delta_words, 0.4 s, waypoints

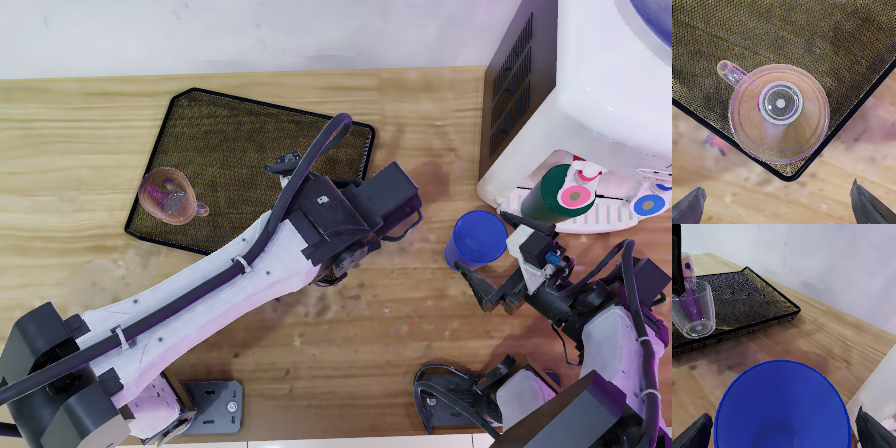R 206 710 181, -66 26 71, 72 -7 69, 92. L -26 688 173, -11 96 24, 92 1 40, 91. Camera 808, 0 96 28, 100 0 0

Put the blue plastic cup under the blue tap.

R left 9 down 32 away 4 tipnear 1 tipleft 5 open 1 L right 0 open 1
